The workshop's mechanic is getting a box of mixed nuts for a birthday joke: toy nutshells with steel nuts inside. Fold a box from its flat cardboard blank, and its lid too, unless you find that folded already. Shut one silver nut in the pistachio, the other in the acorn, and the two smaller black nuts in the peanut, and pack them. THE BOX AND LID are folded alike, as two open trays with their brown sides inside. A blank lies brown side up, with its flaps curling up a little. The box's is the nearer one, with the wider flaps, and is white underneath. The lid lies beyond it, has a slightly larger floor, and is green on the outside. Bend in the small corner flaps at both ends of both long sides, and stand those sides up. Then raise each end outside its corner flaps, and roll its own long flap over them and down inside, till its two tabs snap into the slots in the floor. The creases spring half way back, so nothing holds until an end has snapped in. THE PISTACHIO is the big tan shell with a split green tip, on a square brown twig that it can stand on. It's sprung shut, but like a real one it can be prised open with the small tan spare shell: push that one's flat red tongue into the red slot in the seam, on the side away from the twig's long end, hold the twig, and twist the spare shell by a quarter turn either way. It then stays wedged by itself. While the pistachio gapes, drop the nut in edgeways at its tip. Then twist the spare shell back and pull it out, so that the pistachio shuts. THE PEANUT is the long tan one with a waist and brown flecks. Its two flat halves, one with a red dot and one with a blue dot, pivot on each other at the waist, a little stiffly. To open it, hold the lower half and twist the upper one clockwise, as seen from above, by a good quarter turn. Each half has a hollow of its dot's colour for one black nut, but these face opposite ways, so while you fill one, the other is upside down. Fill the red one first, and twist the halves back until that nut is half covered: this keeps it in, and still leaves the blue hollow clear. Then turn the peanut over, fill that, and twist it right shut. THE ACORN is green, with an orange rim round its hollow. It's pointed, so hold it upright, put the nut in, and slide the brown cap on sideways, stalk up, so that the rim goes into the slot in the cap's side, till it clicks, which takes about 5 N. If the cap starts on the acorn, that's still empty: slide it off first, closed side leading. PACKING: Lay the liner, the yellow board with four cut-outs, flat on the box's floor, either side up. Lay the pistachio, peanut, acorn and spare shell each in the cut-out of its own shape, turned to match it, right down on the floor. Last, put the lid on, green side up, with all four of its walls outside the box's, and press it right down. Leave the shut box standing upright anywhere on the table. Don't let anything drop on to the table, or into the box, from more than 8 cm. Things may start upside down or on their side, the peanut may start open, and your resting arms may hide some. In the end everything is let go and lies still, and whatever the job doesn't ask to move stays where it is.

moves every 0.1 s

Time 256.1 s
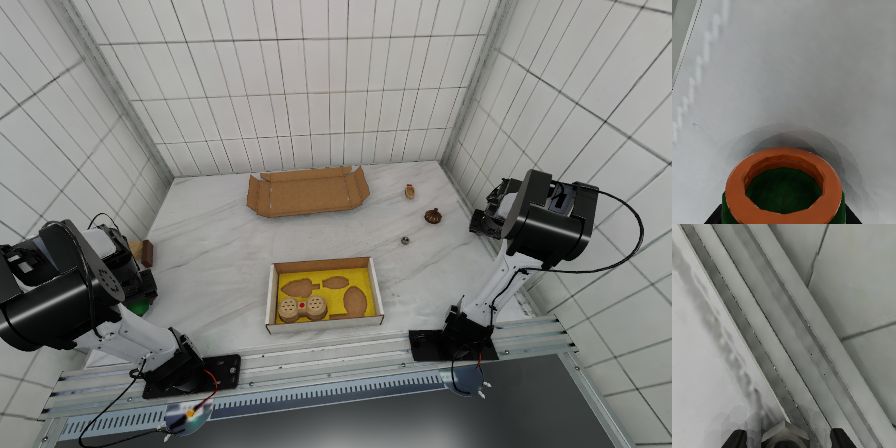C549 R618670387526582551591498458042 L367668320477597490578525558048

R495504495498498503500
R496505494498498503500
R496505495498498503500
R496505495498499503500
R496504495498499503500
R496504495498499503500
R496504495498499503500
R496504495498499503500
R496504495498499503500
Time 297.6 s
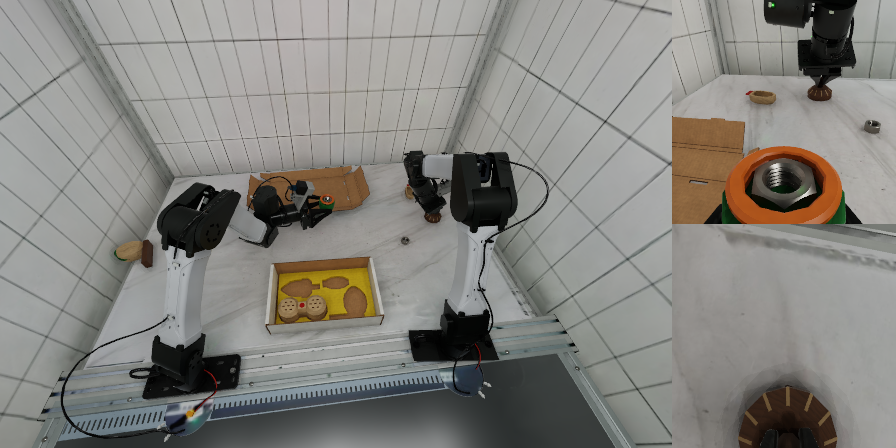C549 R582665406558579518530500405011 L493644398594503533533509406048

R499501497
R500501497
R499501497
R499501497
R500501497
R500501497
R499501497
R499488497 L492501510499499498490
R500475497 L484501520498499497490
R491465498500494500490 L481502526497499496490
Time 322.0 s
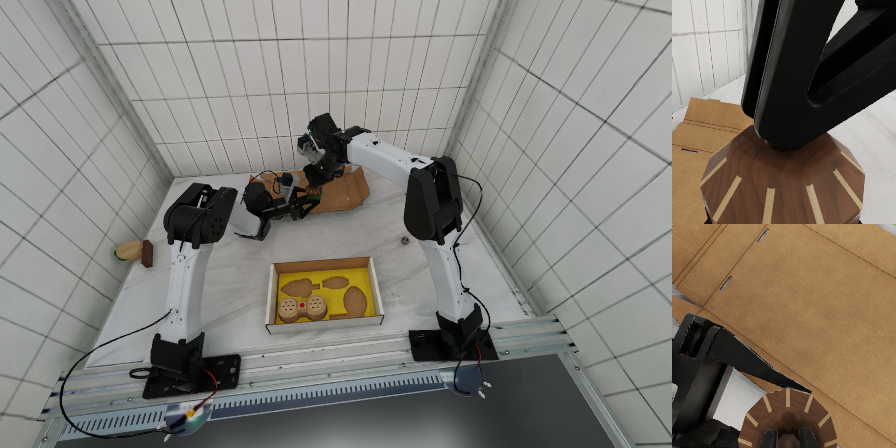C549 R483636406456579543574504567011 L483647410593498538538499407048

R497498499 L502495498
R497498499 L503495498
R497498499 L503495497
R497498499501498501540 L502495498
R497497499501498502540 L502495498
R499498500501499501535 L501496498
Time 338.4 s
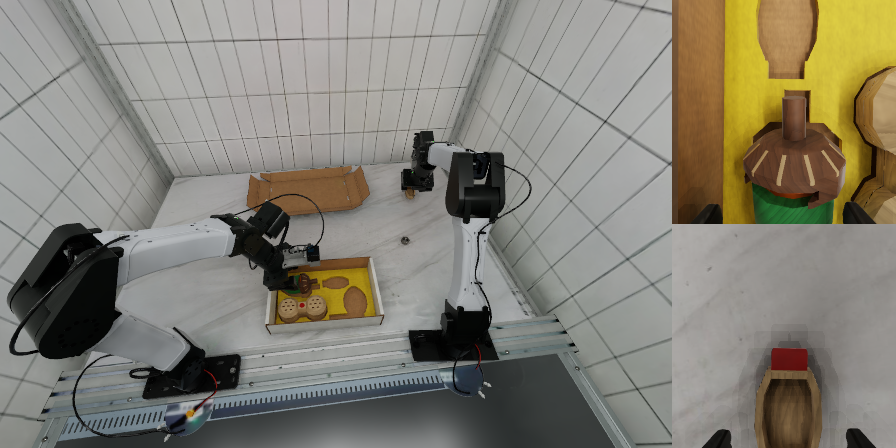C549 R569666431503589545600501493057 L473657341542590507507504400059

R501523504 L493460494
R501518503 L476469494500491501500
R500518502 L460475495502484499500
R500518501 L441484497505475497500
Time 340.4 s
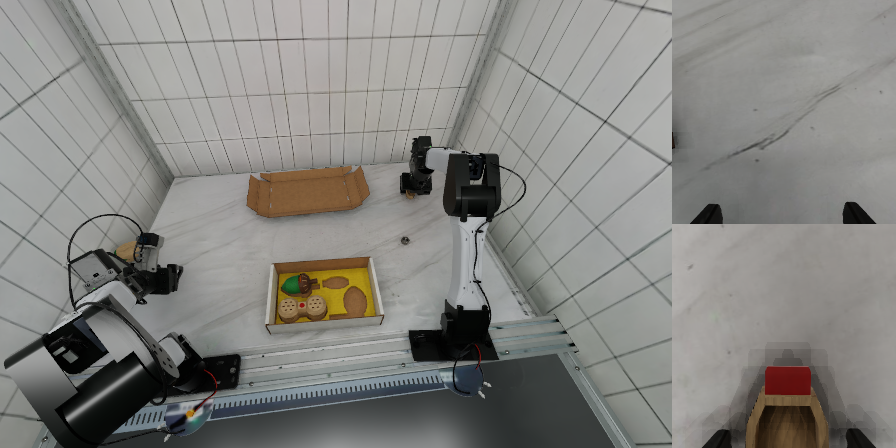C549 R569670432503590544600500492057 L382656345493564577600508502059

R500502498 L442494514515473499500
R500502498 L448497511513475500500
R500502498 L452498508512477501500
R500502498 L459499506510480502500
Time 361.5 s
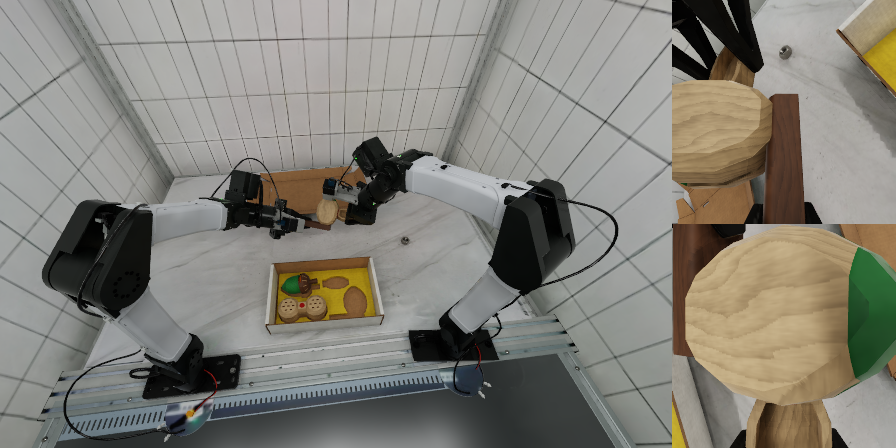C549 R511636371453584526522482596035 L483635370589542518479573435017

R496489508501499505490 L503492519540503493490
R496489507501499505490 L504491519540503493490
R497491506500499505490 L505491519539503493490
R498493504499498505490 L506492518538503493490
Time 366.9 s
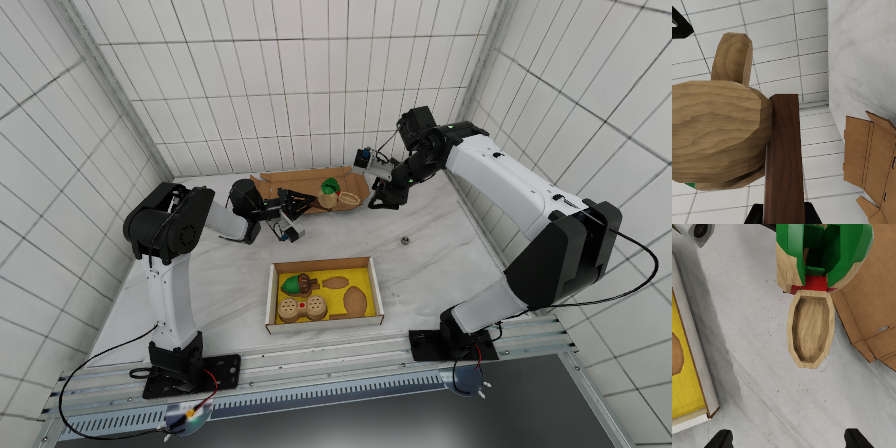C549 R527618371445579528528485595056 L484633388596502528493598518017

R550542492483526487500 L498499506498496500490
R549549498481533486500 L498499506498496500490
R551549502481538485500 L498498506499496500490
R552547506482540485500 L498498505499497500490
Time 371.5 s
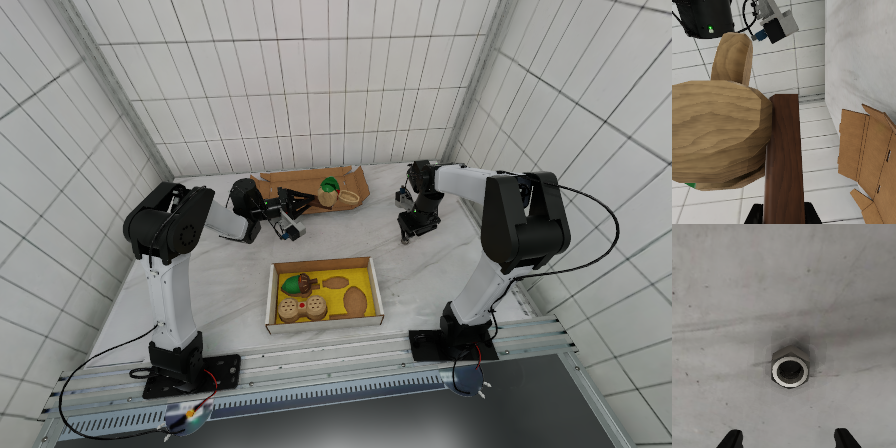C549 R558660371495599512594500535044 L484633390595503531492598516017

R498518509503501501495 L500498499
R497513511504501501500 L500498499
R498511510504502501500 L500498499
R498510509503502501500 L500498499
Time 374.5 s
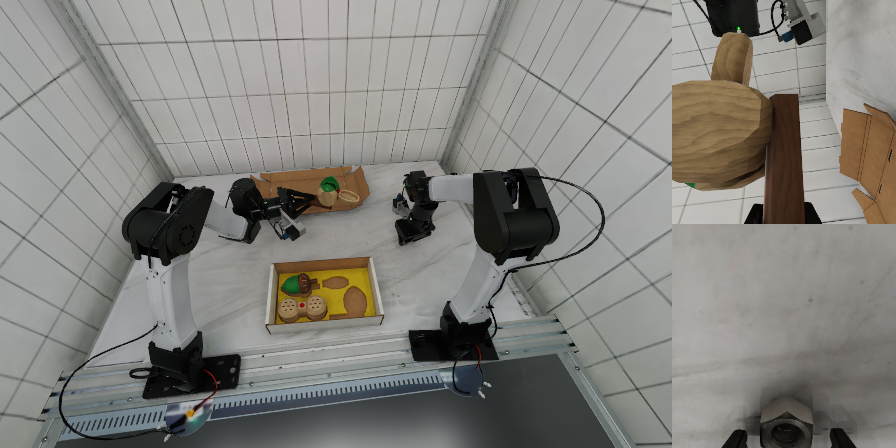C549 R557669374494599515594500535042 L484633389595503531492598516017

R499500502
hold
R499501501500501500494
R499501500500501500494
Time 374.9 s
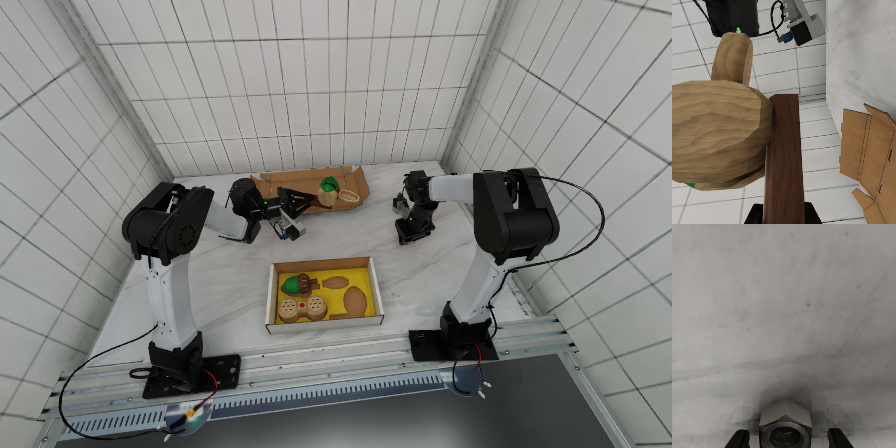C549 R557669374494599516594500534038 L484633389595503531492598516017

R499501500500500500488
R500500500500500500488
R500500500499500500488
R500500499499500500488
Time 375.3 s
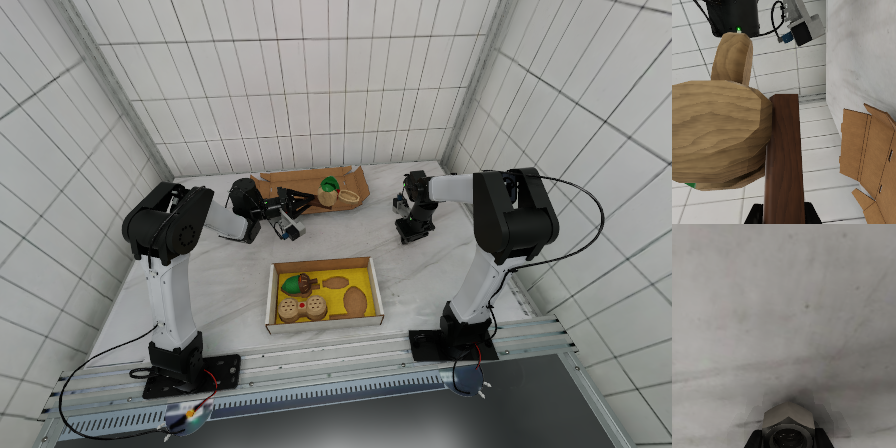C549 R557669375494599516594500534023 L484633389595503531492598516017

R499500499499500500488
R499500499499500500488
R500500499499500500494
R500500499499500500494
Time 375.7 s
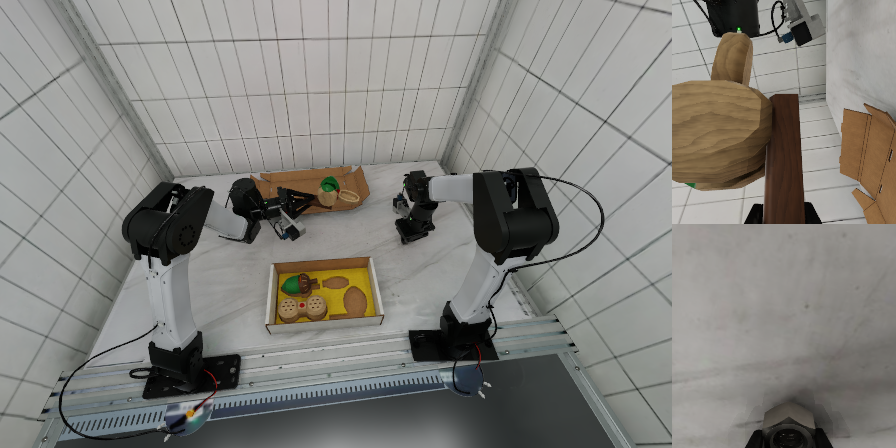C549 R557669375494599516594500534023 L484633389595503531492598516017

R500500499499499500494
R499500499499499500504
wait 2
R500489499 L492500516500492499490
R500477499 L484501531500485499490
R494466501504500501500 L478516543499479498490
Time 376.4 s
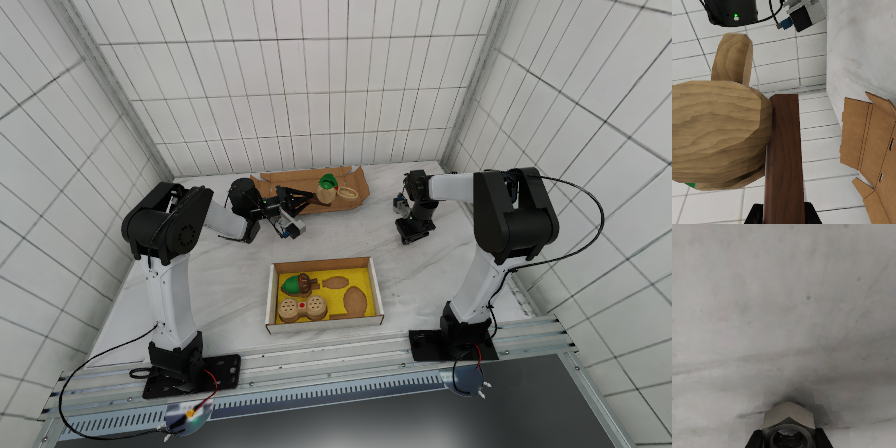C549 R557668374495599514594500533023 L482632393593502537491598517017

R488457503508501502500 L476531550499477498490
R474451505519503504500 L482534540498482498490
R460447507527505506500 L488529527497488499490
R450447509533506508500 L494511515500493499490
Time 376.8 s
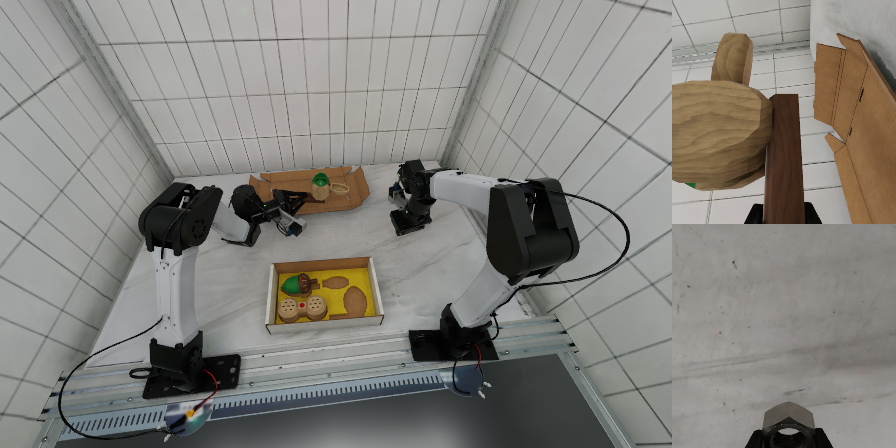C549 R548656374491595530594499534023 L477641402586503552489599512017

R449450511536509509500 L497500510502496499490
R450451516538511510500 L498501508502498499490
R450448519541513511500 L499503507
R451444522543514513500 L499503507
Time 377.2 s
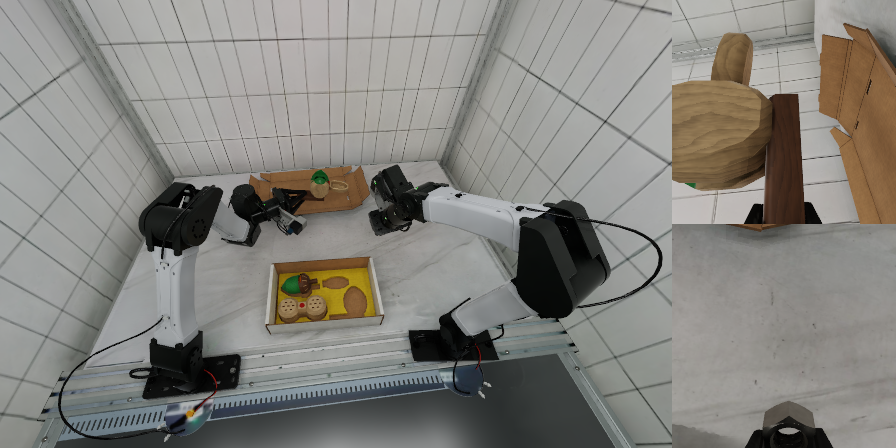C549 R530648373486581558595495531023 L477640403585502553489598514017

R451439524544515514500 L499504506
R452435524545516515500 L499506506
R453431524546516516500 L499506505
R457435522543515516500 L499506506
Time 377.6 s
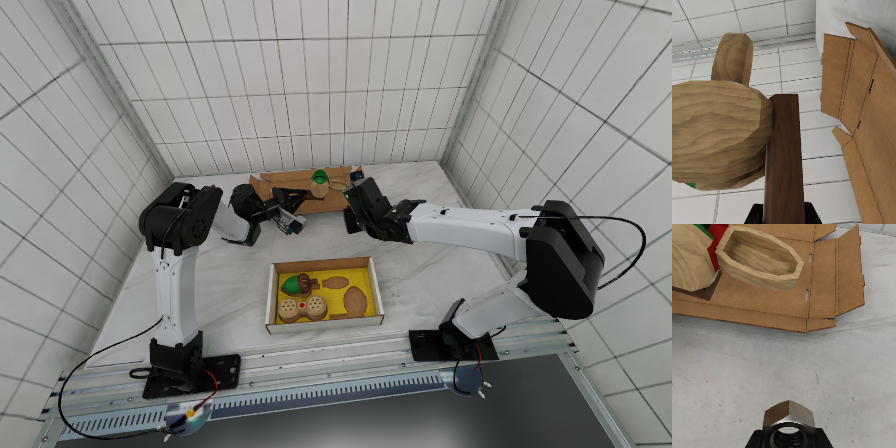C549 R512637376483552584597494524023 L477640403585501553489598514017

R462439520540515516500 L499506506
R467441517538514515500 L499506506
R469440513536513515500 L499506505
R474444511532511514500 L499506506
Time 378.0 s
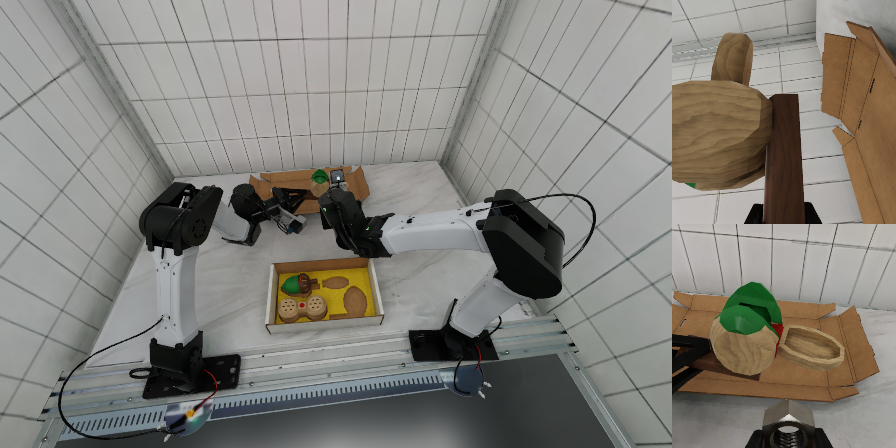C549 R498630380486523596599495515023 L477640404585501553490598514017

R478446509529510514500 L499506505
R482448508526509514500 L499506504
R483448506524508514500 L499507504
R486456506521506513500 L499506504
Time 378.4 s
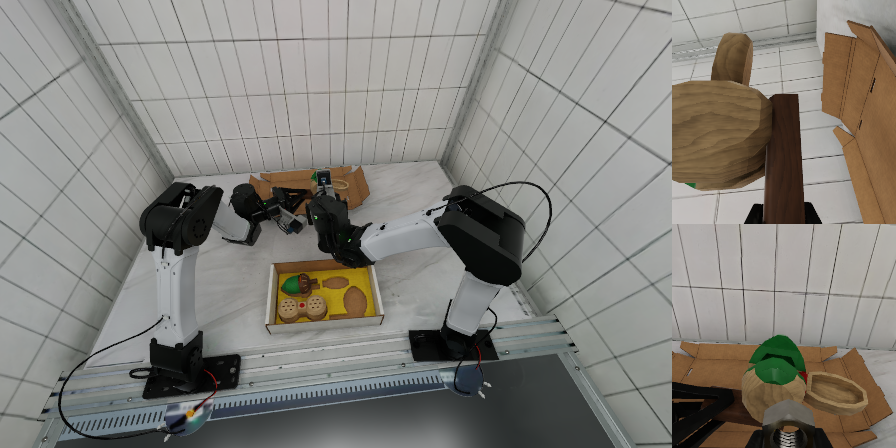C549 R490624384490503599599497510023 L477640404585501553490598514017

R489465507517505512500 L499506504
R494478508513504511500 L499506504
R497486509510503510500 L499506504
R499489509509503509500 L499506504
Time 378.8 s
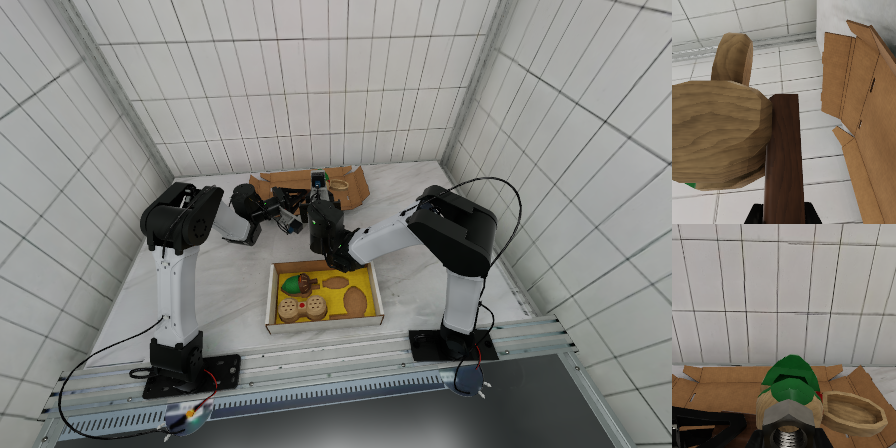C549 R487625386492494600600500508023 L477640404585501553490598514017

R499489508508502508500 L499506503
R501486508507502508500 L499504501
R501483506506502508500
R501480504505501507500
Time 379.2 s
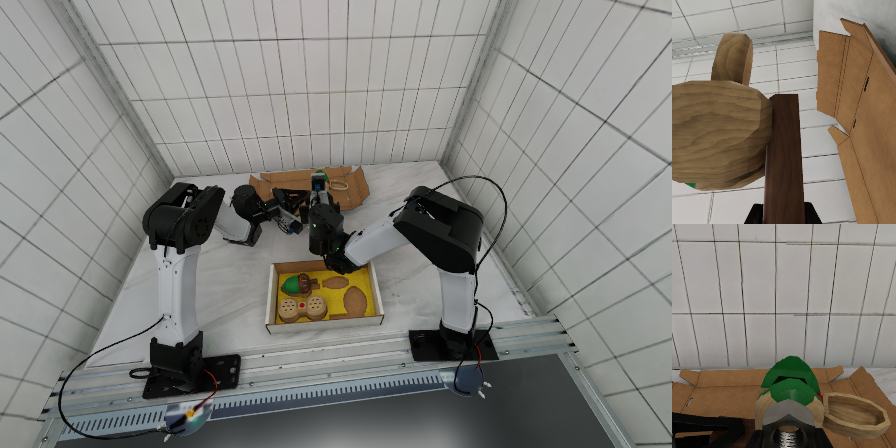C549 R487627388493491599600501507023 L476641405584502554490599513017

R500481503505501506500
R500483503504501506500
R500483503504501506500
R500484503504501506500
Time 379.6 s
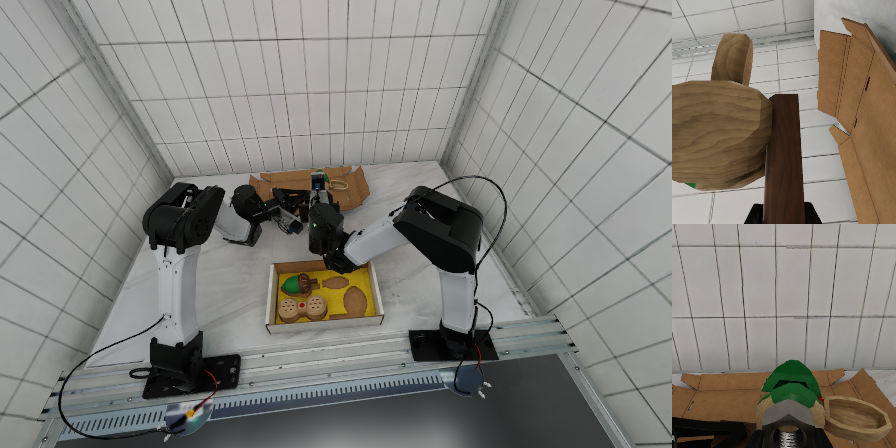C549 R487626388494491599600502507023 L476641405584501554490599514017

R500485502504501505500
R501485502504501505500
R501485502504501505500
R501486502503501505500
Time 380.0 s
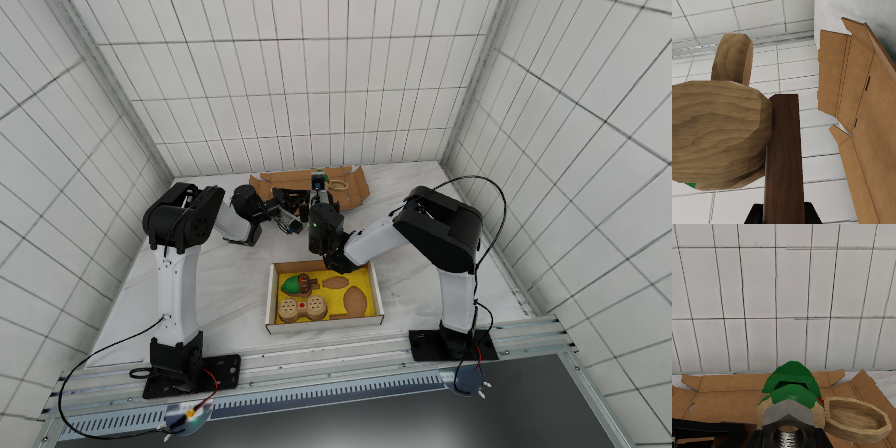C549 R487626388494490599600502507023 L476641405584501554490599514017

R501486502503501505500
R501486502503501505500
R500486502503501505500
R501486502503501505500
R501486502503501505500
R501486502503501505500
R501486502503501505500
R501486502503501505500
R501487502503501504500
R501490502503500504500
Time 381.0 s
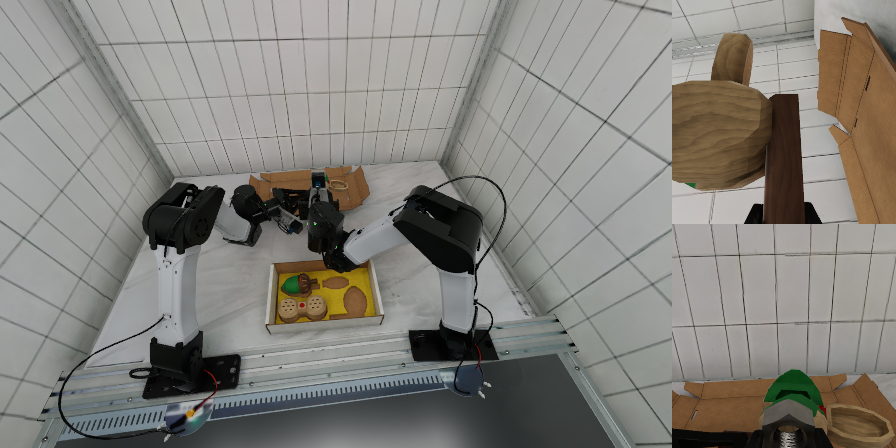C549 R486624388494489599600505506023 L476641405584501554490599514017

R501493501
R501496501
R500497500
R500498500
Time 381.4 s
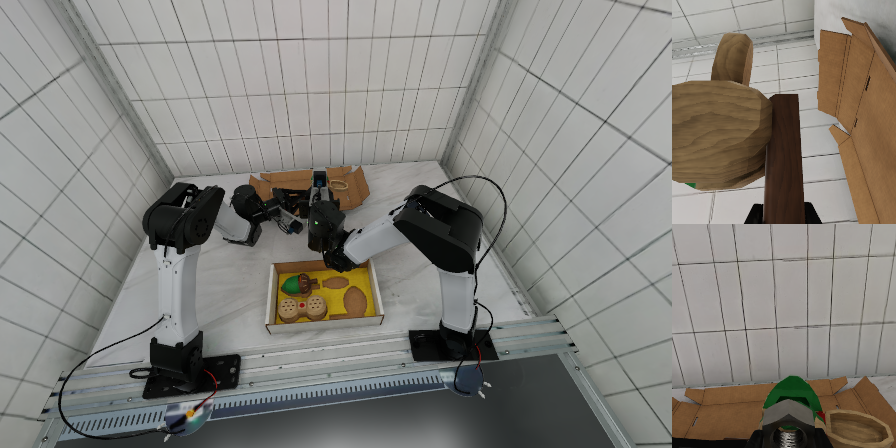C549 R486623388495487599600506506023 L476641405584501554490599514017

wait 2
R500498509500501500500
R500496519
R499496527500502499500
R498500529
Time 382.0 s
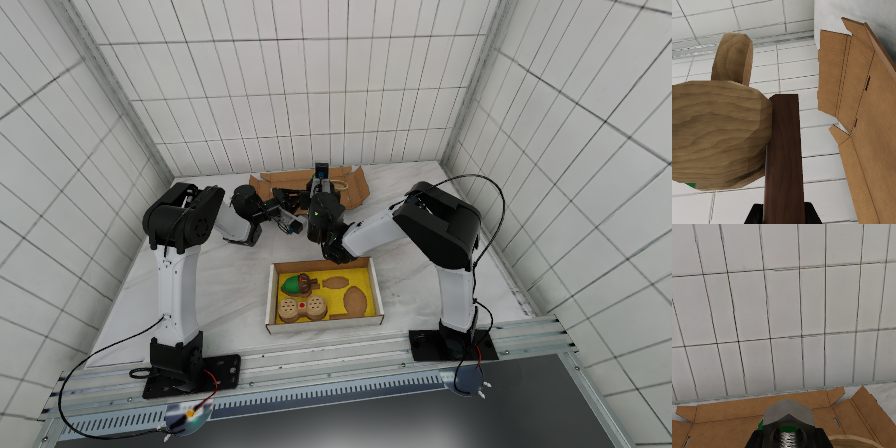C549 R488619395499486599600509502023 L476641405584501554490599514017

R495506518498499497500
R494507515498498497500
R493506514498498497500
R493504516498499498500
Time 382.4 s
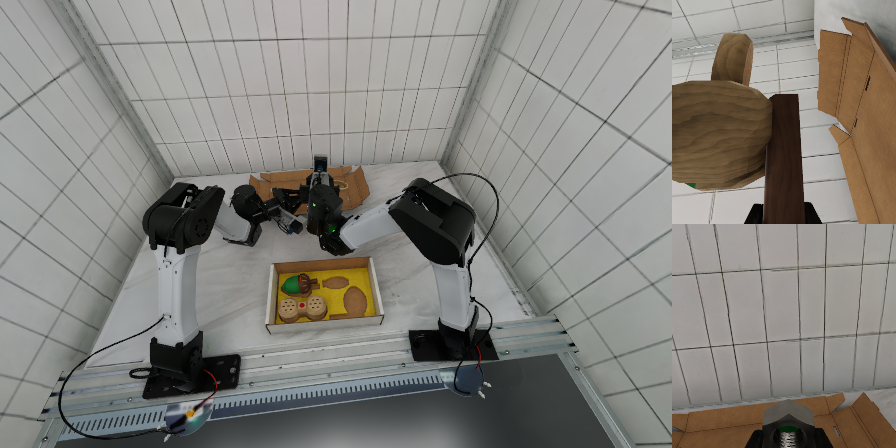C549 R487619400500486599600508501023 L476641405584501554490599514017

R495504513
R495508510498498498500
R495511508498498498500
R495512507498498498500
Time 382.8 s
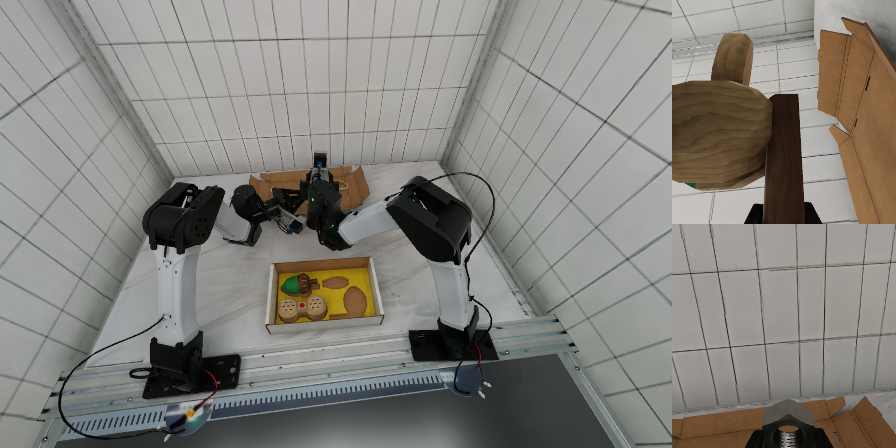C549 R487620403500486599600507501023 L476641405584501554490599514017

R495512505
R495512503
R496512501
R496509501
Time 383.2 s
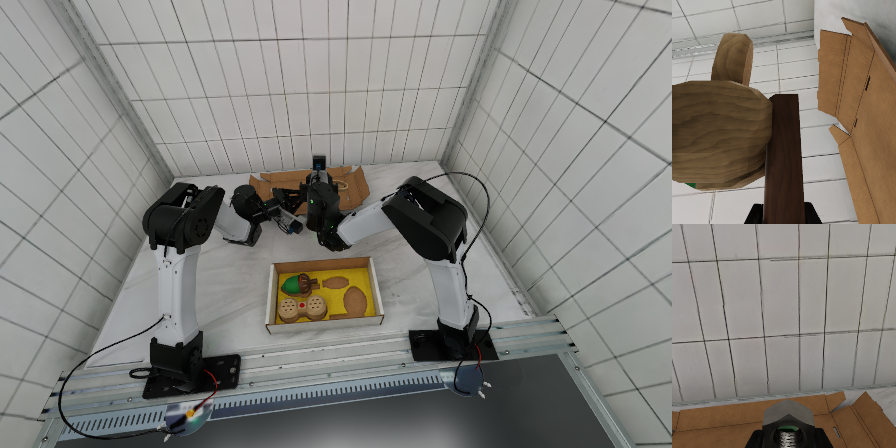C549 R487623404500488599600505501023 L476641405584501554490599514017

R497505500
R498503500
R498503500
R498503500
R498503500
R498503500
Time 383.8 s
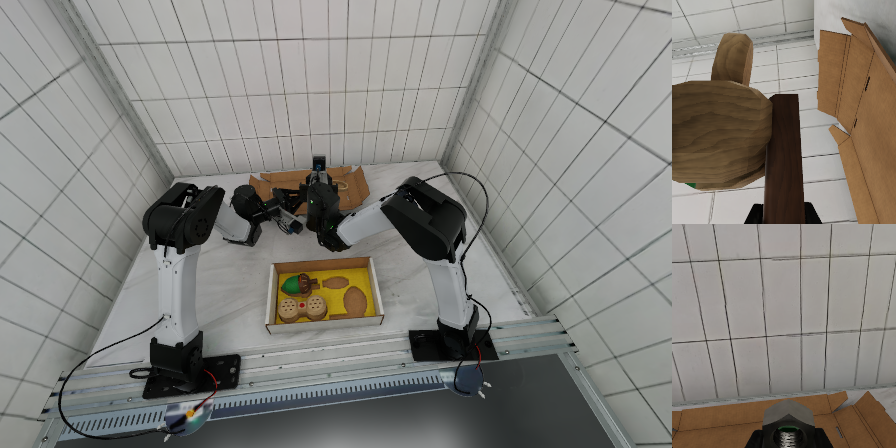C549 R486623404499487599600506502023 L476641405584501554490599514017

R499504500
R499503500
R500503500
R500502500
R500502500
R500502500
R501502500
R500502500
R500502500
R500502500
R500502500
hold
R501504500
R502507500
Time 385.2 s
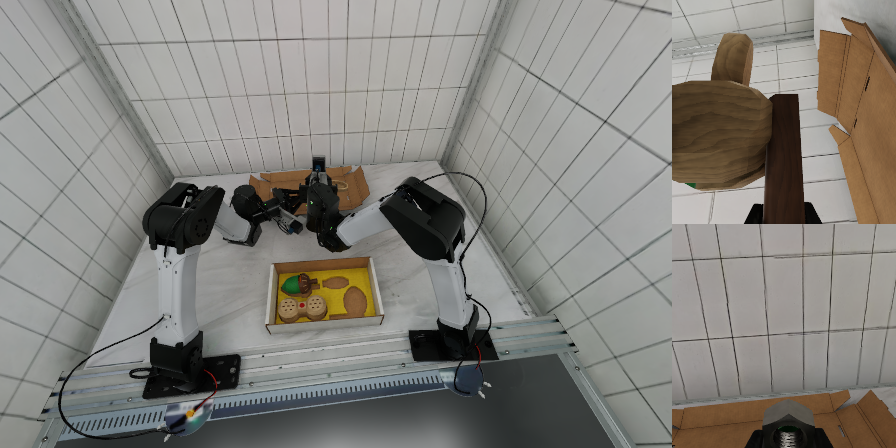C549 R486624404498488599600506502023 L476641405584501554490599514017

R502506500
R502505499
R502504499
R502503499
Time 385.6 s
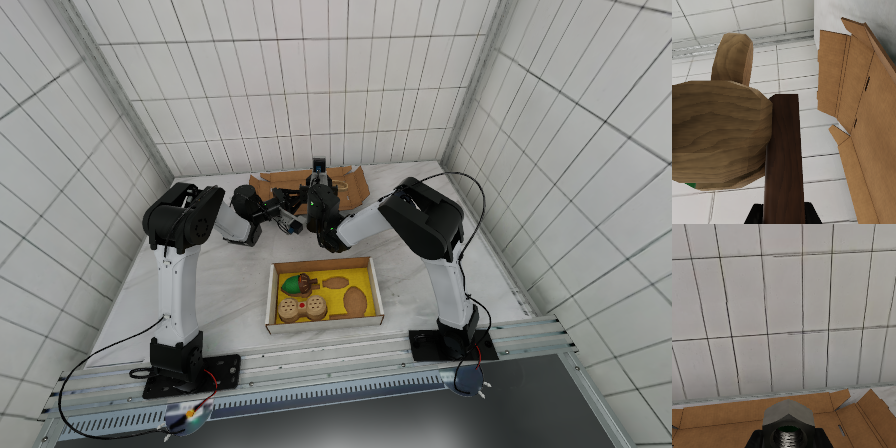C549 R486625404499487599600507502023 L476641405584501554490599514017

R501503499
R501503499
R501503499
R501503499
R501503499
R501503499
R501502499
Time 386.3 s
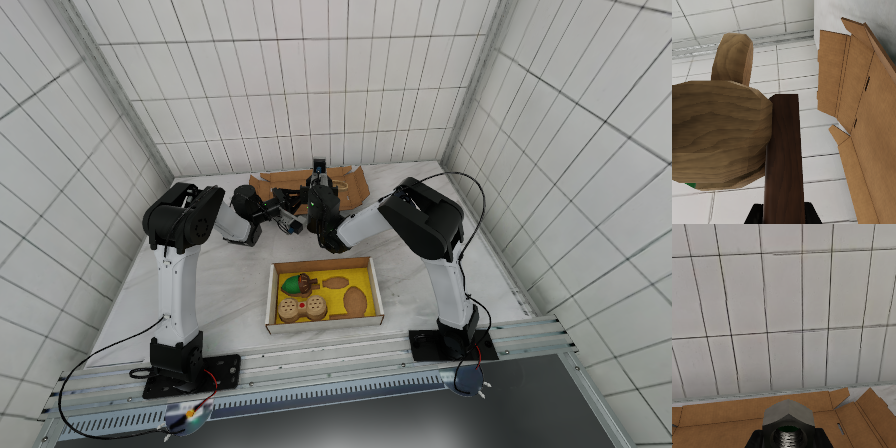C549 R486625404499488599600506502023 L476641405584501554490599514017

hold
hold
hold
R500500500500500500514
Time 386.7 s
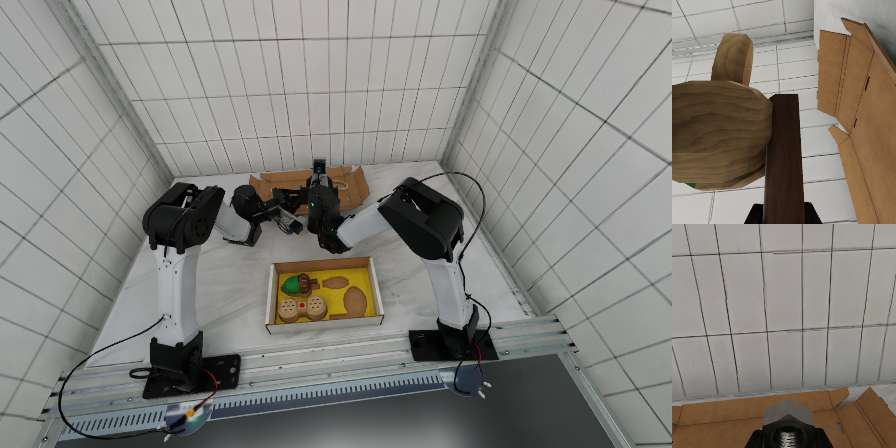C549 R486626404498488599600506502024 L476641405584501554490599514017

R500499500500500500514
R500500500500500500511
hold
hold
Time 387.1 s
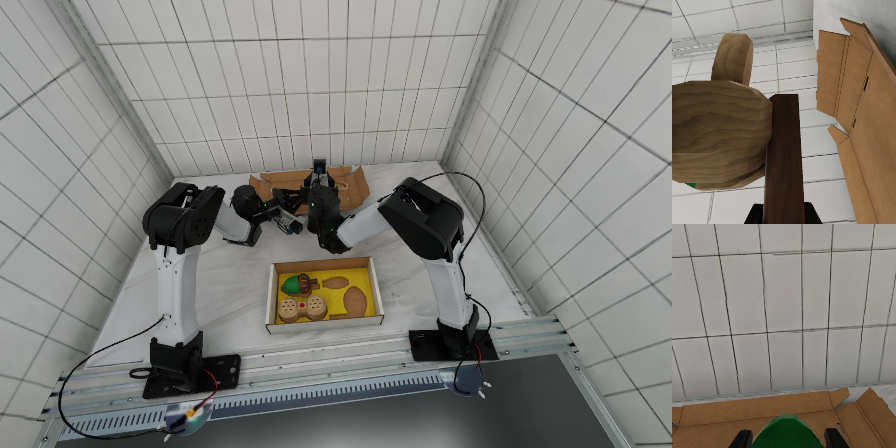C549 R487626404498488599600506502036 L476642405584502554490599513017

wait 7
R500498494
R500496488
R500490480
R501480475
R502469470
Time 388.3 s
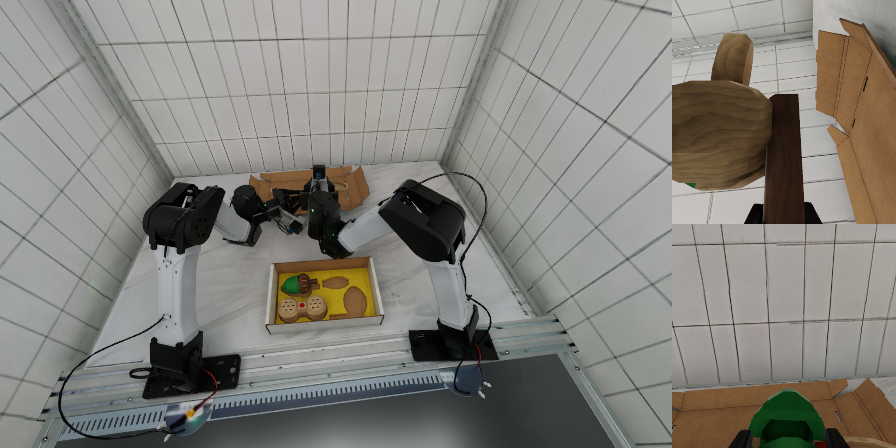C549 R486627400497489599600504504036 L476642405584502554490599513017

R503461469502501502500
R508465475498498498500
R511473480494495492500
R514485488488490485500 L504499499502504500490
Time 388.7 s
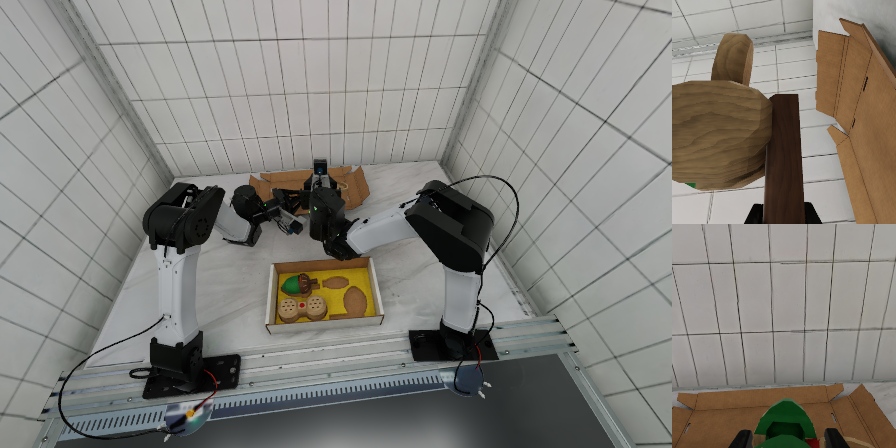C549 R488618392493491599600502507036 L476642405584502554490599513017

R512494492485486482500 L508500497503509501490
R512504496482482478500 L514501495505515501490
R513512497480481476500 L518502492507520501490
R512517495478478474500 L518504490507521502490
